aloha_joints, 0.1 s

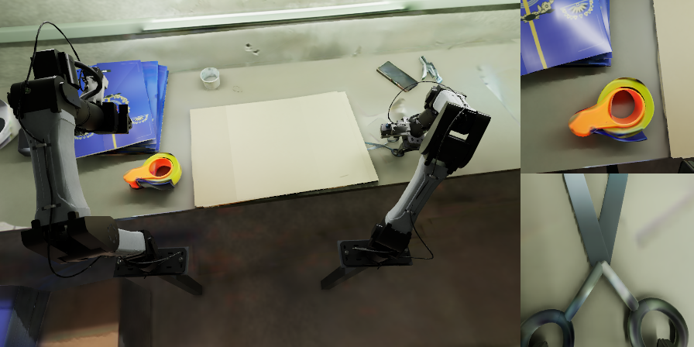R joints -29 127 96 -60 -11 -117, 377 -498 16, 6 19 -98, 100 -4 5, 63. L joints 12 78 98 -84 6 11, 276 374 303, 44 0 -90, 0 -100 1, 92. Camera -189 24 902, 46 -2 -89, -4 -100 0
[0.213, 1.359, 1.709, -1.471, 0.097, 0.187, 1.00, -0.498, 2.221, 1.669, -1.055, -0.193, -2.034, 0.68]

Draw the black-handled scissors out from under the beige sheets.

[0.213, 1.359, 1.709, -1.471, 0.097, 0.187, 1.00, -0.537, 2.235, 1.668, -1.058, -0.103, -2.039, 0.69]
